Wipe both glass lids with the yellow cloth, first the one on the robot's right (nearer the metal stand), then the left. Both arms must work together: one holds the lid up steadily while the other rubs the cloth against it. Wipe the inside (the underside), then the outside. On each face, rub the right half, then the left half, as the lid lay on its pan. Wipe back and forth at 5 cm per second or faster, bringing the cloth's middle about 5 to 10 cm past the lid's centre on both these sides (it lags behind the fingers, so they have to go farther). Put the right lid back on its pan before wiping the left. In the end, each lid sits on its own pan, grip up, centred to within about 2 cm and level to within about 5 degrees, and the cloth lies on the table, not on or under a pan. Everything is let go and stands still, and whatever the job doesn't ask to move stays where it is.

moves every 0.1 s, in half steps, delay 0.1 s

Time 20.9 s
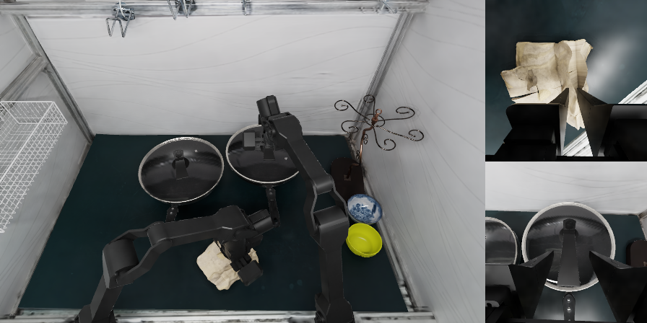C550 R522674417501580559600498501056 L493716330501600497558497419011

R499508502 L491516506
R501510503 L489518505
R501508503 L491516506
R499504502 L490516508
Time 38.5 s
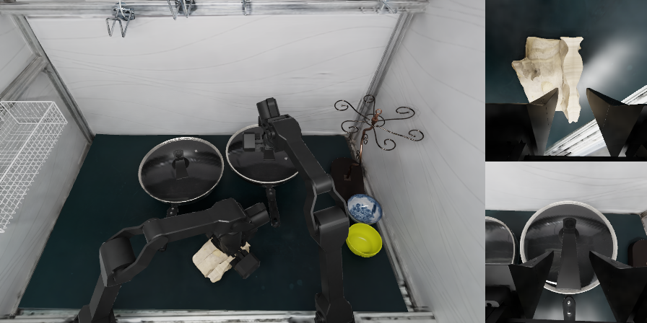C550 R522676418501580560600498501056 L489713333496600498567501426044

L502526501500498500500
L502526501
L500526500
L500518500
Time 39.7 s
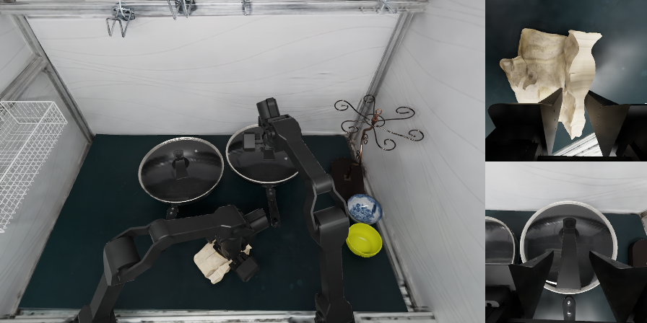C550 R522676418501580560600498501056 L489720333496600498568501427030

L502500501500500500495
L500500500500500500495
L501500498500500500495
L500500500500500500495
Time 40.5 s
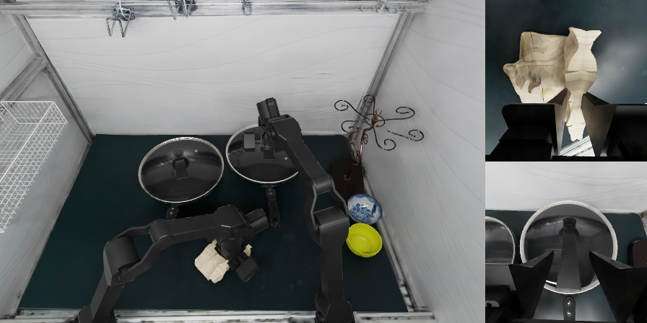C550 R522676418501580559600498501056 L489720333496600498568501427016

L500500500500498500495
hold
hold
hold
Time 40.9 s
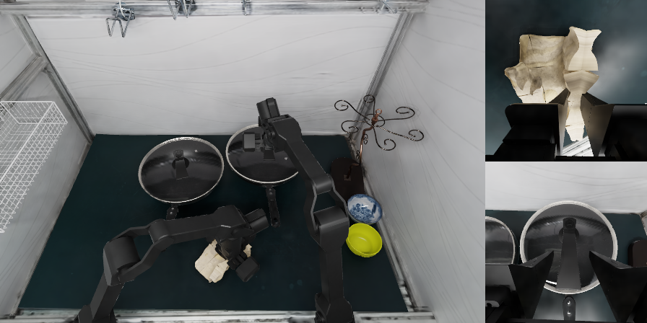C550 R522676418501580559600498501056 L489720333496600498569501427012

L500494500502500501500
L501490503504500505500
L499480504507500507500
L499472504509500508500
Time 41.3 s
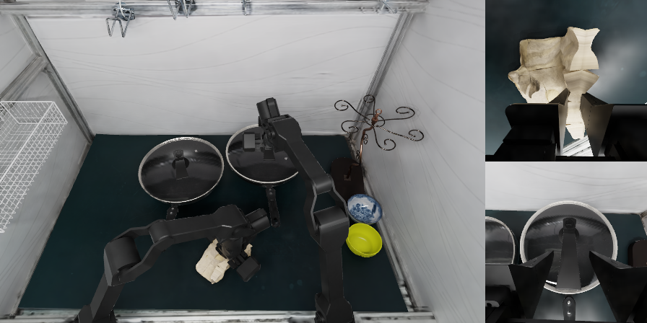C550 R522676418501580559600498501056 L489718333495600500568503427012

L498470506509500508500
L498470506511500509500
L497470505512500508500
L499470504510498507500
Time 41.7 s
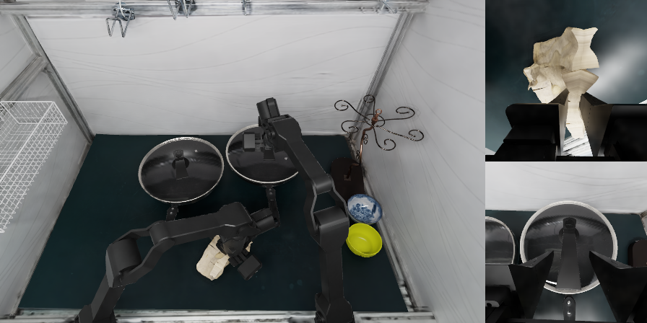C550 R522676418501580560600498501056 L489712334488599506567513427011

L498472503509500508500
L498468503510500507500
L495470504510500507500
L498468503510500507500
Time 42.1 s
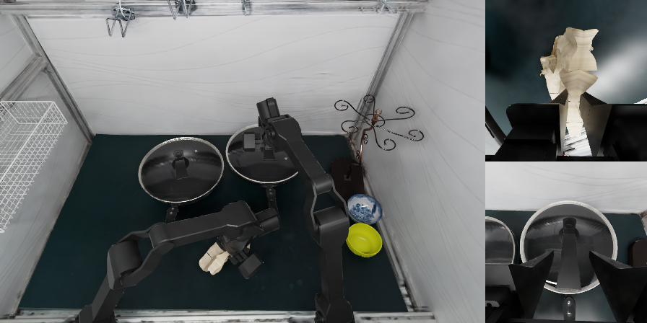C550 R522676418501580560600498501056 L489707335483598513566521428011

L497470505510500507500
L496470502510500507500
L496472502510500507500
L496470502510500507500
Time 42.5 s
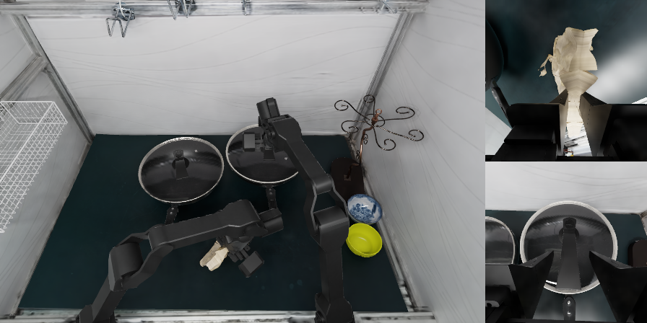C550 R522676418501580560600498501056 L488701336479596520564529429011

L496470502508500506500
L493472503508500506500
L496492502505500503500
L499512502
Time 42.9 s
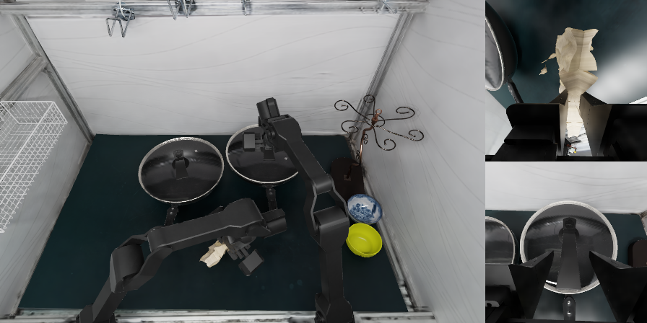C550 R522676418501580560600498501056 L487695337475593525563536431011

L503524499498500499500
L501528498496498499500
L502530497494498498500
L501530498
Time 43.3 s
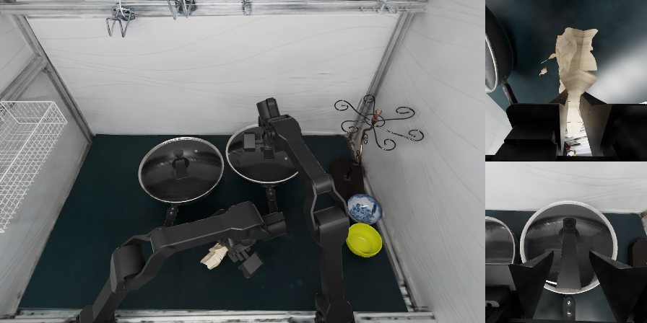C550 R522676418501580560600498501056 L488699336475594525563535431011

L502528497493500496500
L503528495490500493500
L504528493487500491500
L506528492487500491500
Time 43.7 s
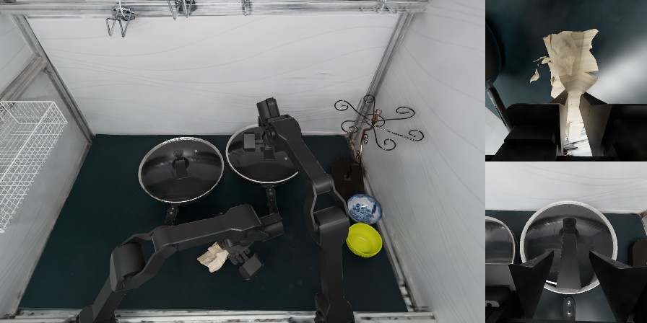C550 R522676418501580560600498501056 L488706336478596519565529429011

L504516493491500492500
L501514498493500493500
L500518500491500492500
L499520502492500494500
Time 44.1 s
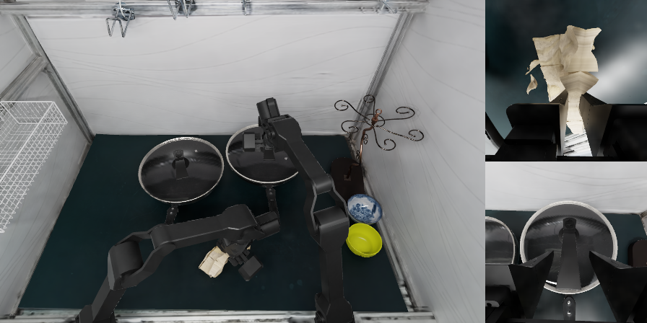C550 R522676418501580560600498501056 L488709335483598513566522428011

L497518501492498494500
L498514503494500494500
L498514503494500494500
L498512503494500494500
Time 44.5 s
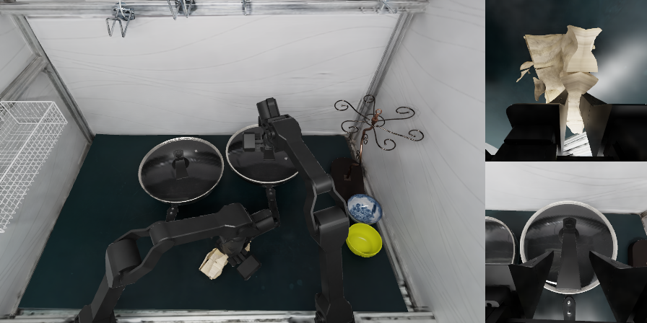C550 R522676418501580560600498501056 L488713335487599507567514427011

L496512502495498497500
L499510502495500497500
L499508502
L497510501495500497500
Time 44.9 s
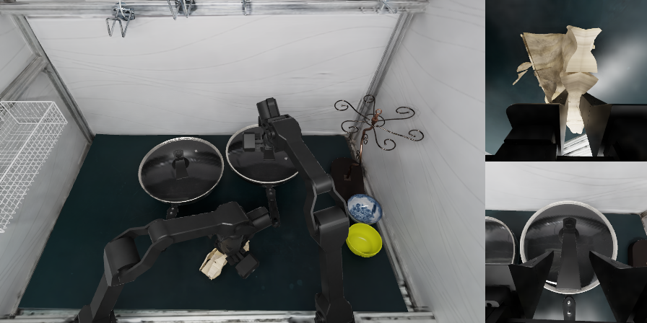C550 R522676418501580560600498501056 L487715336490599504568510427011

L497510501
L497508501495500497500
L498506503
L498508503498500496500
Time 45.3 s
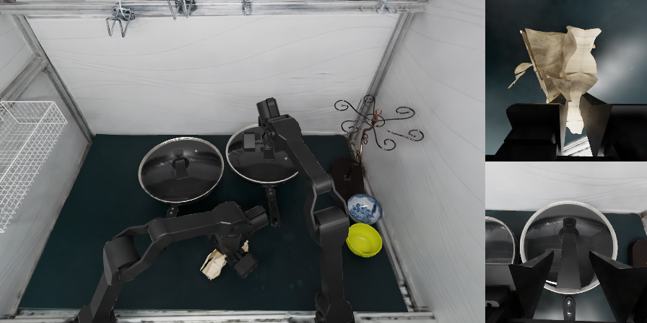C550 R522676418501580560600498501056 L487717336492600501568507427011

L496508502498500496500
L499508502496500495500
L499508502496500495500
L497510501495500497500
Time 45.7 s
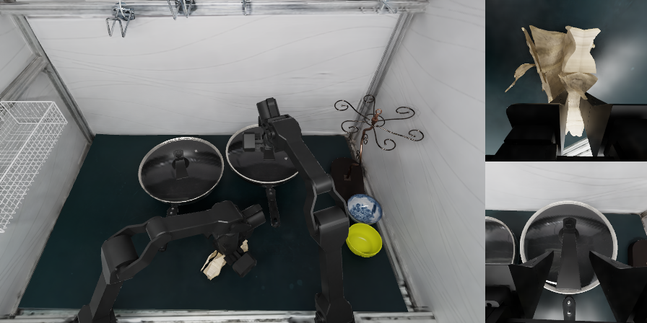C550 R522676418501580560600498501056 L486718336495600500568504427011

L497508501
L497504501
L498504499
L498504499
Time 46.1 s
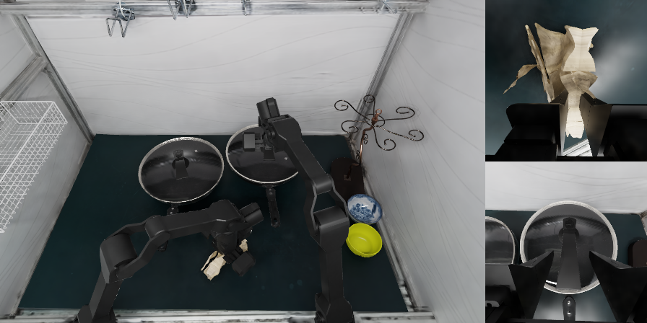C550 R522676418501580560600498501056 L486719337497600498568500427011

L498504499
L498504499
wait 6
L498502499500500500522
L500502500500500500522
L497504501500500500510
hold
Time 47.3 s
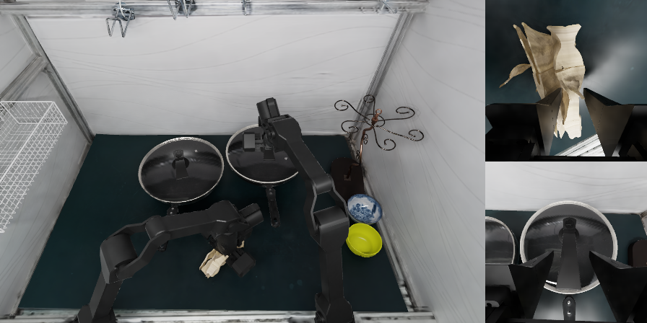C550 R522676418501580560600498501056 L486720336497600497568500427033

hold
hold
hold
hold
L502488497
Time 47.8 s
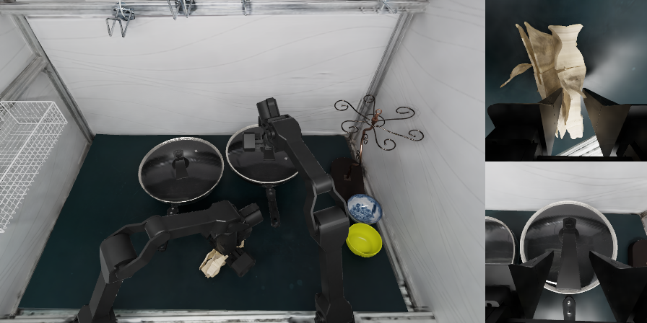C550 R522676418501580560600498501056 L486720336497600498568500427031

L505478496
L506468499
L504466501
L503466502
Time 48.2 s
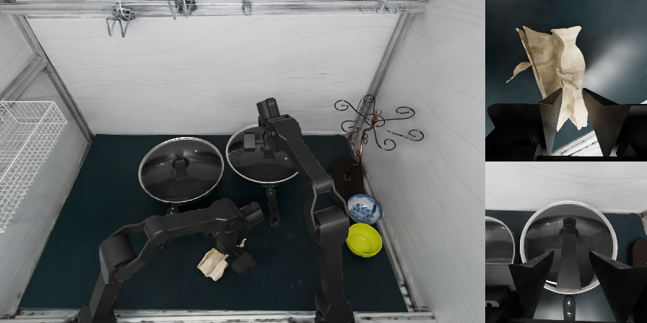C550 R522676418501580560600498501056 L486716336496600497568500427031

L499468504
L498468506
L494470513501500498540
L490474515501500498540
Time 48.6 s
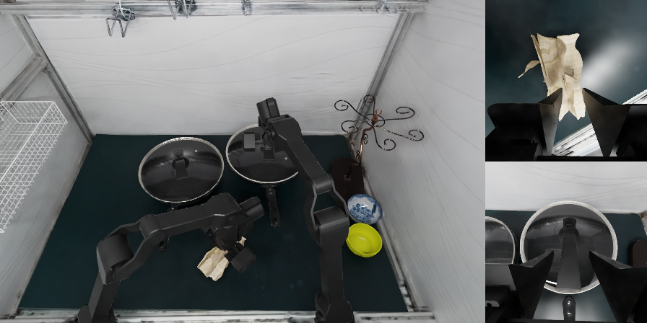C550 R522676418501580560600498501056 L486712336496600497568500427031

L491480513501500498540
L492486512500500500519
L497490505500500500506
L502494501
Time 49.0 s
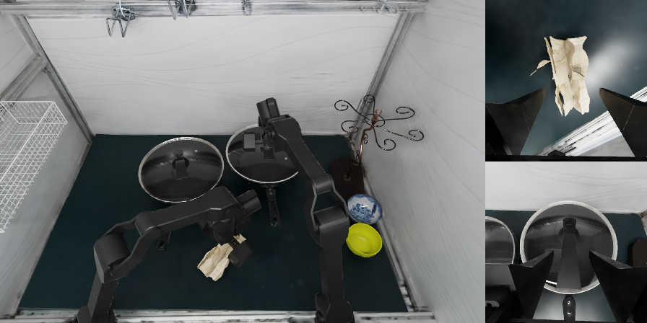C550 R522676418501580560600498501056 L484708339496600497568501427086

L503496499
L502496501
L502496501
L502496501
hold
L502496501
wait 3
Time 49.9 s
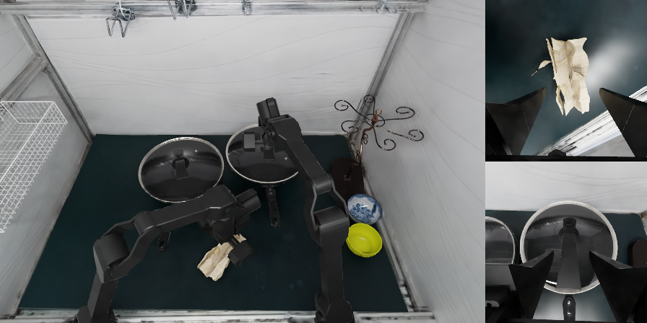C550 R522676418501580560600498501056 L484707339496600497568500427086

hold
R498510506
R498520513
R498524518497502501500
R501526517 L501510503500496500500
R500520514 L501520506500490500500
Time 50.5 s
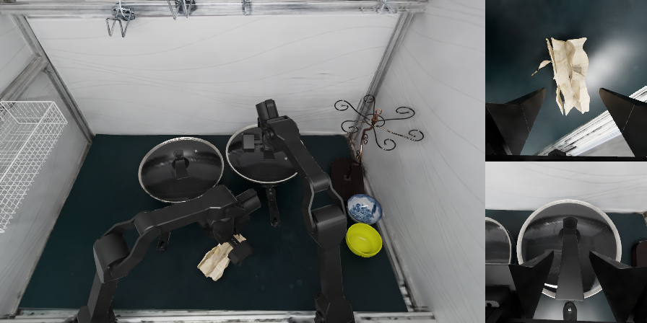C550 R522679420501581559600498501056 L484707339496600497568500427086

R501520513 L502524504500490500500
R497518512 L502522504500492500500
R498516511 L501518503
R501514510 L499518502500496500500
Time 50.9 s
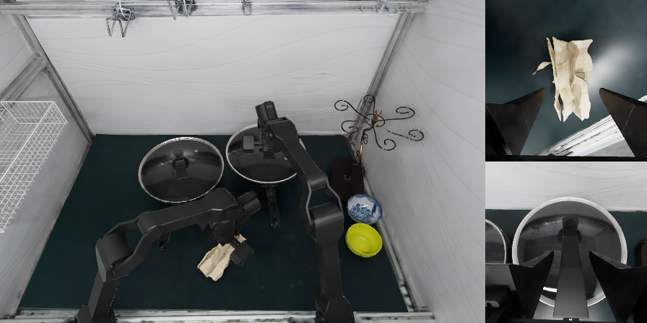C550 R522683423501581559600498500056 L485711340497600497572501431086

R501512510 L499518502
R500512507 L500518500
R500512507500502500500 L499514502
R501510506 L497512501
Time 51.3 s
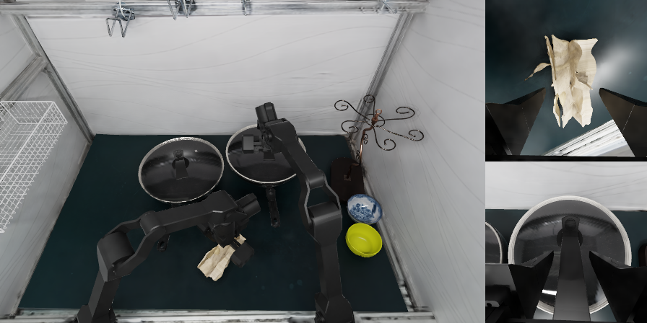C550 R522685424501581559600498500056 L485714340497600498573501432086

R501510506 L499512502
R498508506 L500512500
R499510504 L499510502500498500500
R503508507 L498510499
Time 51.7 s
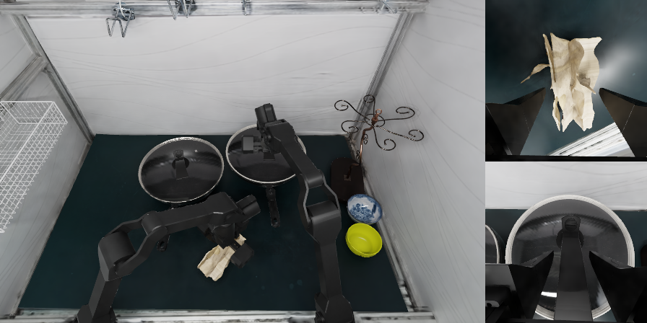C550 R522687425502581559600498500056 L485716340497600498573501432086

R501508506 L500510500
R499508504 L500510500
R501508506 L498512499
R501510506 L498512499
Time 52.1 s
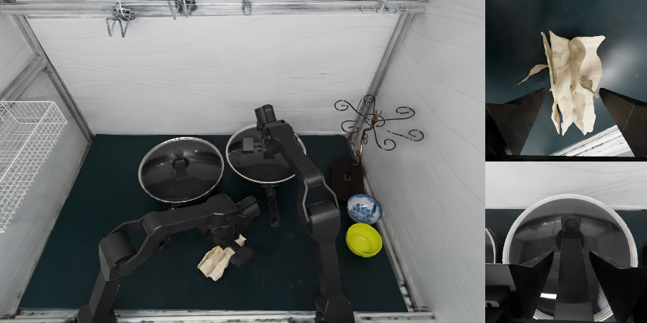C550 R522689426502581559600498499056 L484718340497600498574501432086

R501508506 L500510500
R499508504 L499510502
R501506503 L497508501
R501504503 L498506499
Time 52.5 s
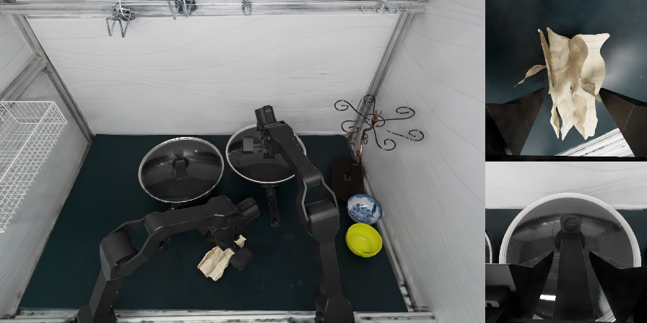C550 R522690427502581559600498499056 L484720340497600498574501432086

hold
R499500502500500500460 L500502500500500500460
R503502499500500500460 L497502501499500502460
R503502499500500500460 L498502499499500502460
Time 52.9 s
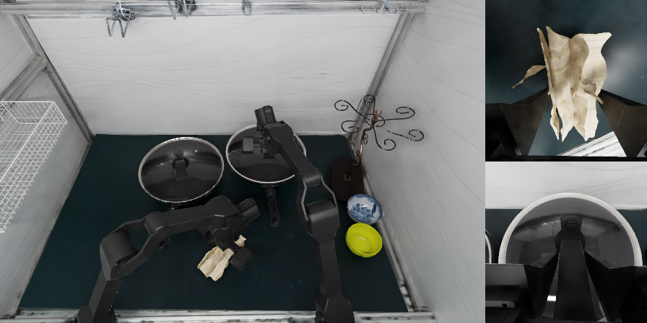C550 R522690428502581559600498499041 L484720340497600498574501432071

R500502500500500500473 L500500500500500500460
R500502500500500500474 L502500501500500500470
R503498499500500500474 L500502500500500500477
L500500500500500500480
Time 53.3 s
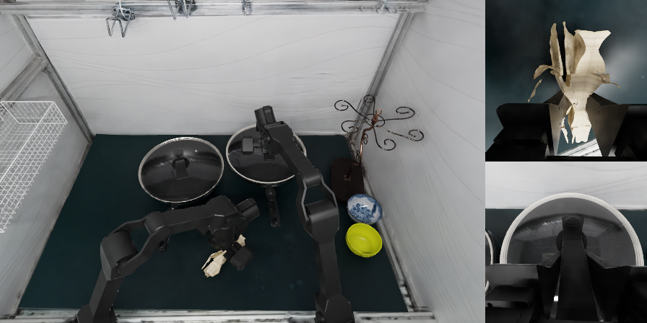C550 R521690427501581559600499500027 L484720340496600497574501433021

L500500500500500500480
L500500500500500500480
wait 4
R501488503 L500488500
R499476502503500499490 L500478500
R501470503 L502470501
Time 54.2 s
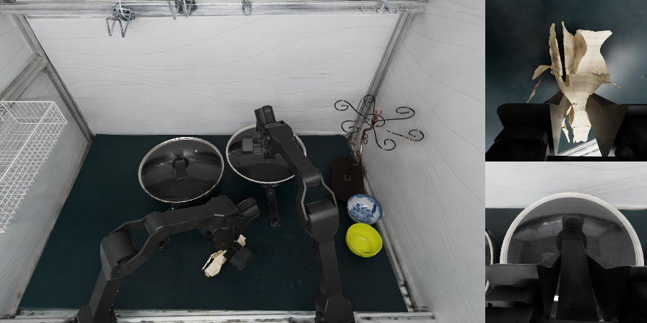C550 R521690427501581558600499500027 L484720340497600497574501433021

R498462503 L502468501
R499458504506500502490 L502470501
R496454502508500503490 L500470500
R493456500508500503490 L498470499
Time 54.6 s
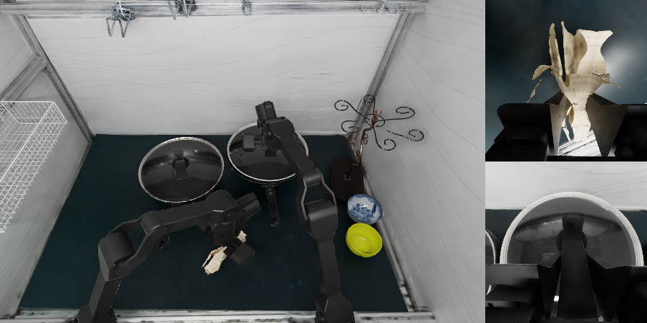C550 R522687427502582558600498499027 L485713340496600497574501433021

R493454500506498502490 L499470502
R492456497507500504490 L497474498498498499490
R493454496507500507490 L493476496
R488460492508502510490 L491482492498494499490
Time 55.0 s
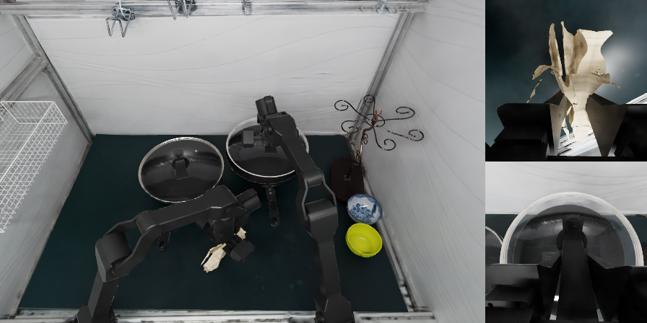C550 R522681427501581559600499499027 L484708340496600497574501433021

R485460490511504512490 L491486489496494499490
R481462485511504517490 L487492487494492498490
R478464486511504519490 L486496486494492498490
R478466483509504518490 L484498484494492498490
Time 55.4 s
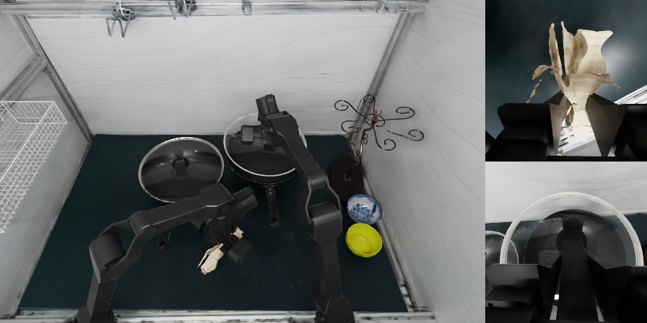C550 R519676425497578562600507496027 L482706338497600494577498436020

R481464485509506518490 L486498486495494497490
R482466483511506519490 L486496486497494498490
R481464482513504521490 L486494488497492498490
R479464484513504521490 L486494488495490497490
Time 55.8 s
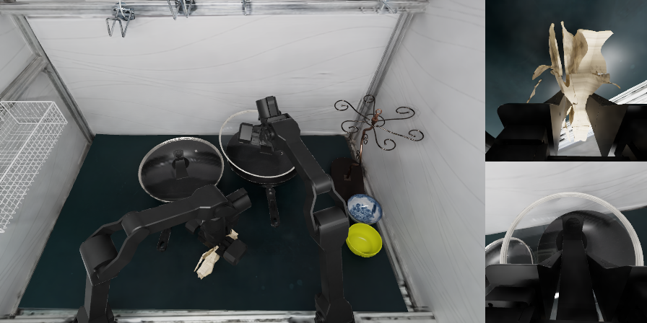C550 R516672421491574566598519492027 L479706335499600491580495440020

R479466484511502519490 L486490488496492495490
R479466484512502518490 L486486488499492494490
R478464483514502519490 L488486489499492494490
R479466481512502518490 L487484491496490495490
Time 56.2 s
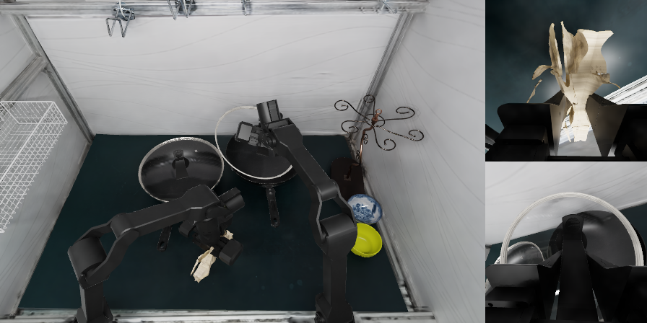C550 R513669418485569571595530490027 L476704333502599489584492446020

R479464481513500516490 L486482493499492494490
R481464482514500514490 L486480493499490494490
R479468481512500518490 L487482494500490493490
R479468481513498521490 L489478495501492491490
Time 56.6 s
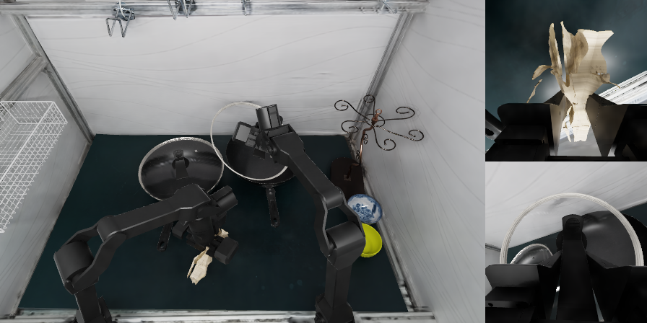C550 R510665415480563575591540491027 L474700331507599488586488451020

R478466478513498521490 L485478497502490494490
R478466478513498521490 L485478497502490494490
R478466478513498521490 L486476496501490491490
R481466478512498522490 L487474498502492489490
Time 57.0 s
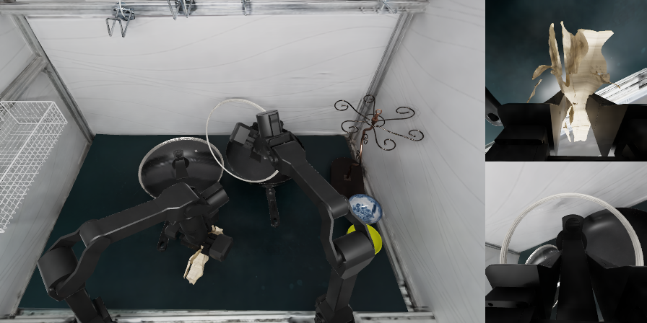C550 R506662411473555579586551494027 L471696331513599490589485457020

R481470478510498521490 L487476498502490489490
R479470477510496521490 L485478497501490491490
R479470474511496519490 L486476496501490491490
R482470473511496519490 L487474498502490489490
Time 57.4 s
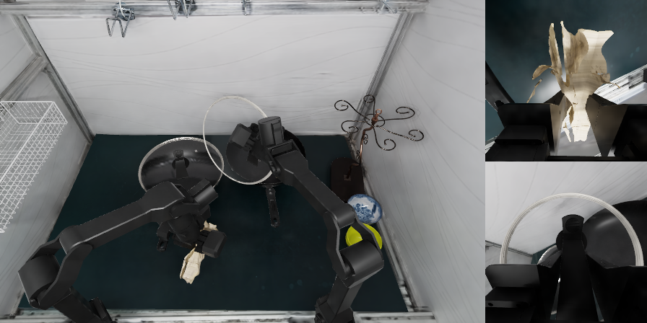C550 R504660407467549581579561496027 L469692330519598492590480462020

R482470476511496517490 L485474497502490489490
R483470474509494518490 L485476497504492491490
R483474472508494520490 L485474497504492491490
R484474470510494521490 L487474498504490491490
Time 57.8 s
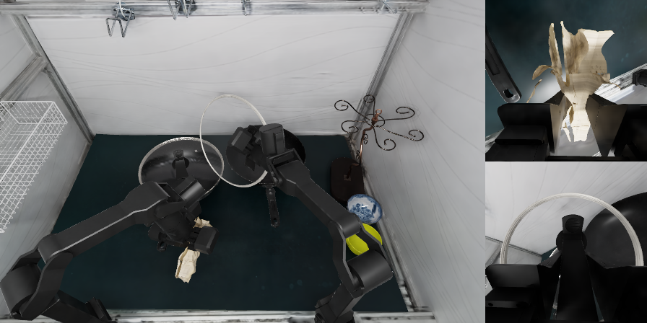C550 R501658402461542582572569500027 L466687330526597496591474467020

R483474472510494521490 L487476498504490491490
R486476471509494518490 L486476496504492491490
R487476469507494519490 L488474497504492491490
R488476468507494519490 L487474498503490492490
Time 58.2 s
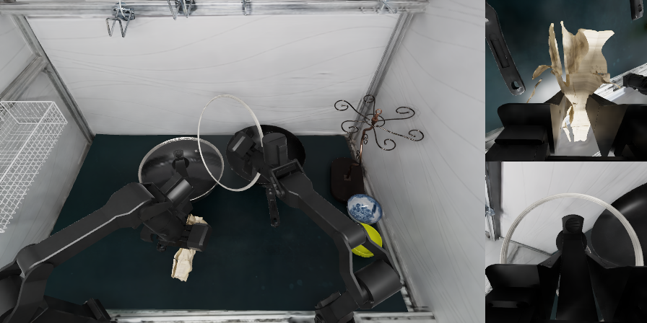C550 R499656396453532582562578504027 L463681330533594501591469473020

R488474471508494520490 L488474499503490492490
R487476469508492520490 L489474498504490491490
R488476468507490519490 L491472499504490491490
R489476466507490519490 L491472496503490492490
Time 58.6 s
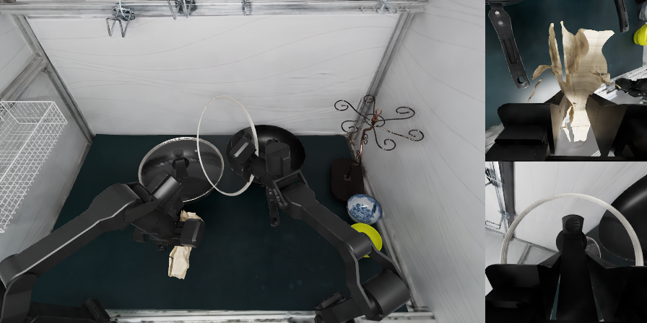C550 R497654391447525581552585508027 L461676329538592506591464478020

R491476467507492519490 L489472498503490492490
R491478470508492517490 L492470497503488492490
R491478470508490517490 L494472498503488492490
R491480467507490514490 L496470499503488492490
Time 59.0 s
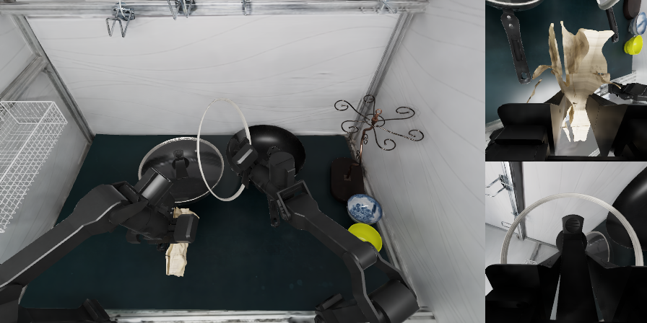C550 R495653385441517579542590512027 L459671329542590511590460485020

R491478467508490517490 L496470499503490492490
R491476467508488517490 L497468498504494493490
R491476467508488517490 L497470498503496495490
R492476466506486516490 L499470497507500497490
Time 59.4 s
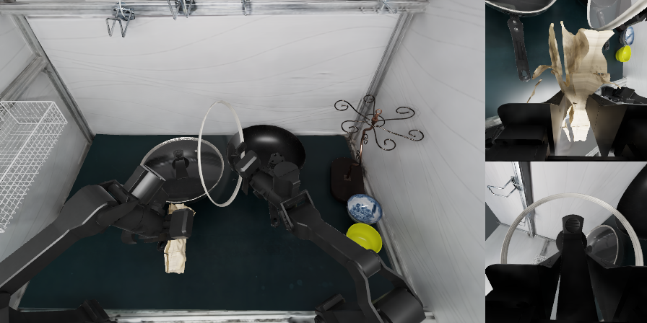C550 R494652379435509575532593516026 L459665329545588515589456489020

R492478466506486516490 L501470498508504498490
R493476467508486517490 L502470497511508498490
R493476467509488516490 L503468499511510498490
R496474466510488514490 L506468499511510498490
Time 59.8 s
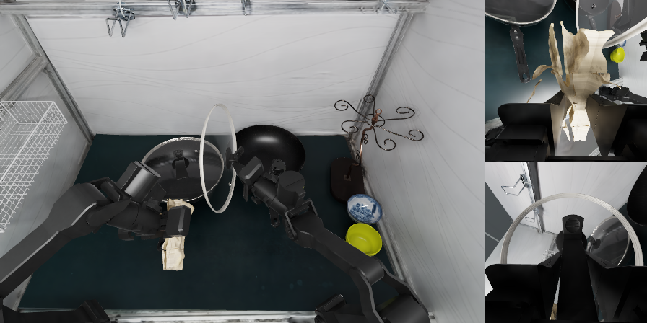C550 R493651373429501570521596520026 L459659329547586519588455484020

R494476465511488512490 L507468497511510498490
R494476465511488512490 L507470497512510501490
R496476466507490514490 L507472497505502496490
R499474468505492518490 L507472497501492491490
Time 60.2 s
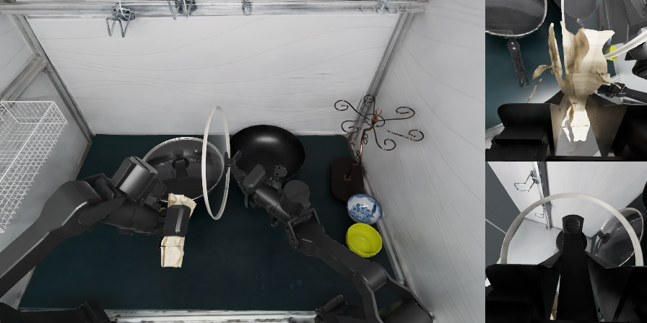C550 R492649367424493565512596525026 L461653328549584522586456475020

R498476467504492519490 L508472498498488489490
R499476466502494518490 L509470497499488490490
R501476467502492518490 L509470497499492490490
R501476469503492517490 L509470494499496490490
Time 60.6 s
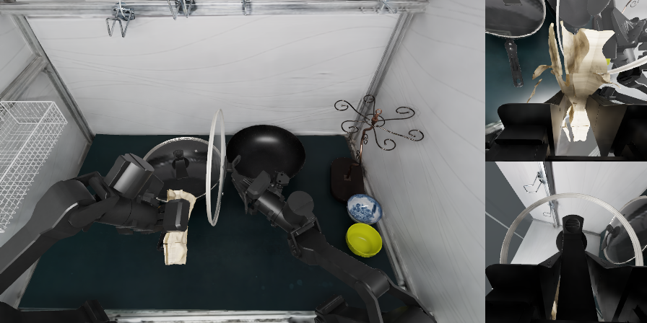C550 R492647362423484562500597525026 L462648328553581525585450481020

R502476468505490518490 L508470496499496490490
R502474468505490518490 L511470495499498490490
R502476468503490517490 L511472495499498490490
R502474468506492516490 L509470494499498490490
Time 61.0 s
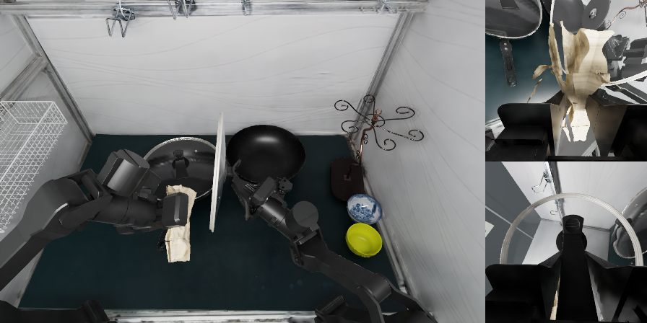C550 R492645356422476557489596525026 L464643327558577526582445484020

R503476466507492514490 L509470494499500490490
R503474466508490513490 L509470497501500491490
R502472468508490513490 L511470495501500491490
R502476468508490513490 L509472494501500491490
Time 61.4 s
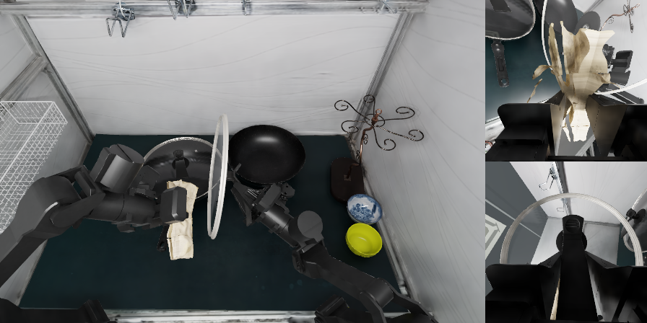C550 R493642351421468553480594526026 L467637327562573527578440483020

R502476468507490514490 L508472496502498489490
R502476468506490513490 L509472494502496489490
R502474468506488513490 L508470496502496489490
R502476468504488512490 L508468496501496488490
